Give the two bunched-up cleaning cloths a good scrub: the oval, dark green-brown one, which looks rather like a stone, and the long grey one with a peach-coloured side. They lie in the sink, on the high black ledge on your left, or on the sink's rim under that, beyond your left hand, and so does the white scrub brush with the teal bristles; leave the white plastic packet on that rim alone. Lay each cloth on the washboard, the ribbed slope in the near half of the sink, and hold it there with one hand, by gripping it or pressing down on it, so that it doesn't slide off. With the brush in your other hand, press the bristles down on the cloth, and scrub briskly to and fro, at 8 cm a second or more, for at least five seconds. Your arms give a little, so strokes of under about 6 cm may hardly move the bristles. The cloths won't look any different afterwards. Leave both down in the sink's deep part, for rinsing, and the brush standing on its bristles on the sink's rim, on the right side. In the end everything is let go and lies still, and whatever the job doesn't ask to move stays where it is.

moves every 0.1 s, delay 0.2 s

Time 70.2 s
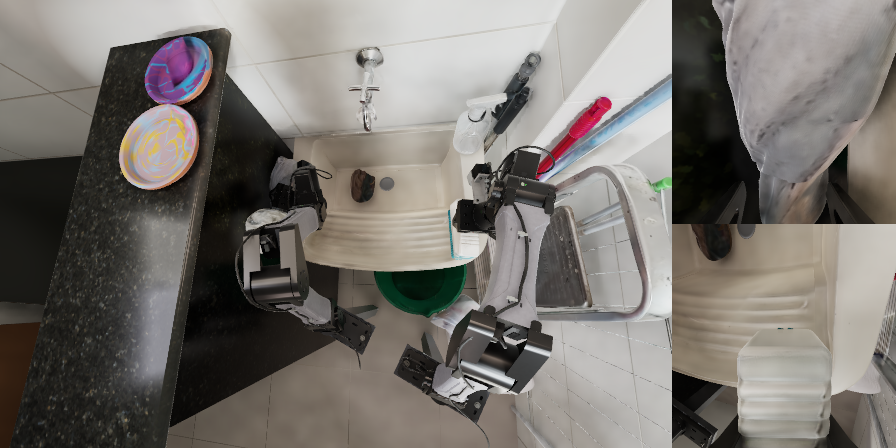C571 R528690297470595510595530496038 L402707328423552537555583497058

L498503498
L499502498
L499501497
L499501497
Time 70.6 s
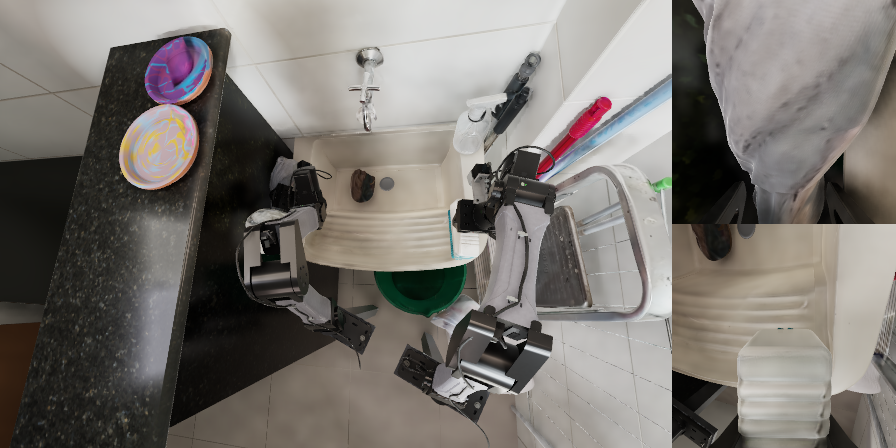C571 R528690297470595510595530496038 L402708328423553537556583497058

L499500498
L499500498
L499501498
L499500498
L499500498
L499500498
hold
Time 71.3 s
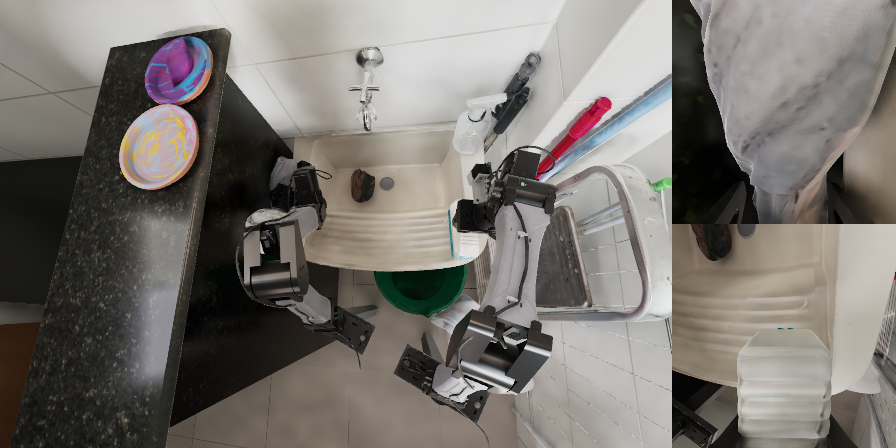C571 R528690297470595510595530496038 L402708328423553537556583497058

hold
hold
hold
hold
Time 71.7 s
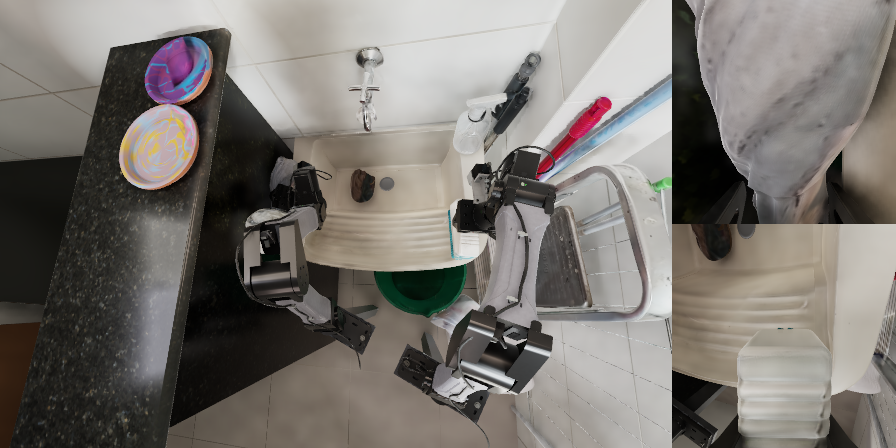C571 R528690297470595510595530496038 L402708328423553536556583496058

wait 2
L499500501500500501460
L499501501500500501460
L496498502502498502460
L496500501502499501471
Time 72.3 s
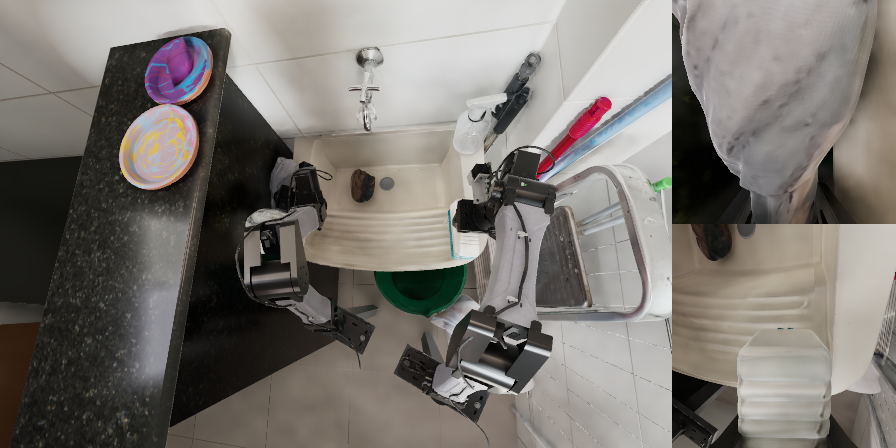C571 R528690297470595510595530496038 L403709328424554536556583494031

L496500501502499501471
L496500501502499501471
L496500501
L496500501
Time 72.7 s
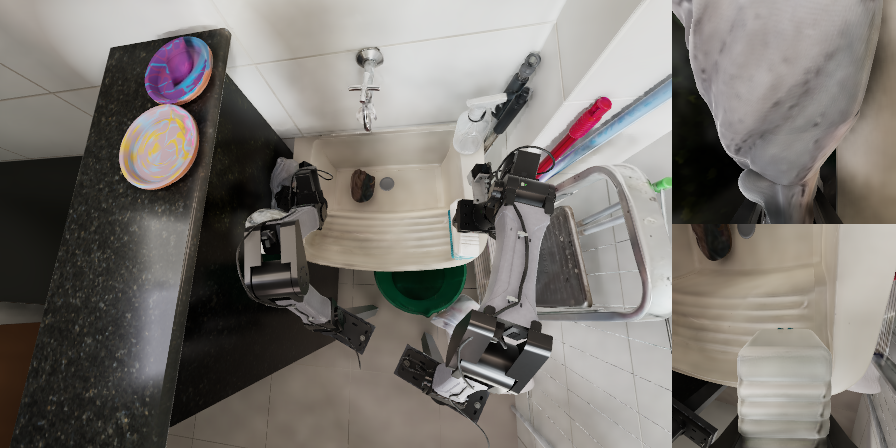C571 R528690297470595510595530496038 L403709328424554536556583494030

L496500501
L496500501
L496500502
L496500501
L496500501
L496500502
L500500503502499498490
L503500504501498495490
L511500506501499489490
L518500508501499484490
L523501509503499481490
L526502509504501479490
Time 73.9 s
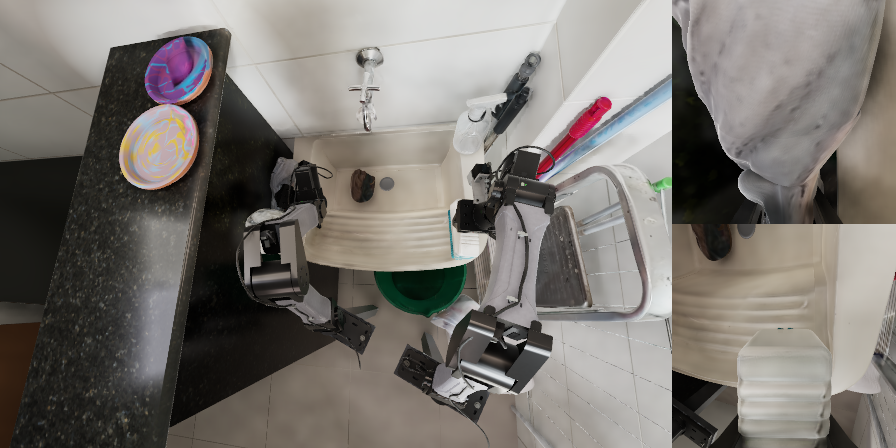C571 R528690297470595510595530496038 L403708328424557532558581493030

L528502509505502480490
L529503509505504481490
L529503511505505483490
L529503511505506484490
